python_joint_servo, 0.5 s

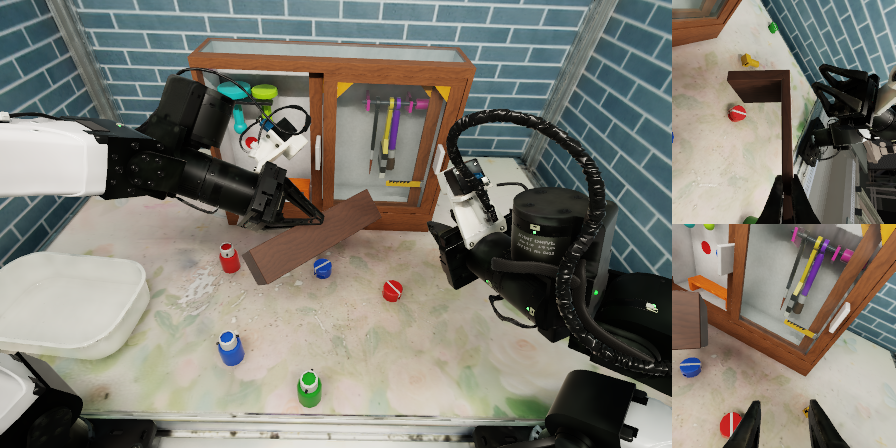R joints 45 33 20 -6 27 -9, 239 -172 202, 91 28 -30, 37 -88 30, 34. L joints -33 78 51 -13 47 -26, 229 12 212, 5 -89 -45, -53 -40 75, 8. Camera -118 -12 522, 74 -2 -68, 1 -100 3
right.servo_j([0.786, 0.584, 0.347, -0.105, 0.465, -0.165])
right.gripper.move(0.034)
left.servo_j([-0.568, 1.355, 0.890, -0.234, 0.816, -0.446])
left.gripper.move(0.008)

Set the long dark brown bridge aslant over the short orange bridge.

right.servo_j([1.011, 0.817, 0.191, 0.575, 0.633, -0.653])
left.servo_j([-0.289, 1.346, 0.877, -0.189, 1.152, -0.739])
left.gripper.move(0.000)
